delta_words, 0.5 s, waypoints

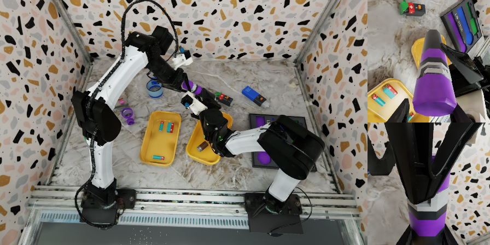R 54 649 502, -17 2 99, 70 -71 13, 35. L -13 607 490, 59 80 -7, 64 -52 -56, 48. Camera 842, -2 87 50, 100 2 0

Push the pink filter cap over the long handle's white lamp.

R left 1 down 4 tipnear 1 close 14 L left 74 up 16 away 31 tipaway 12 cw 6 tipleft 5 open 1
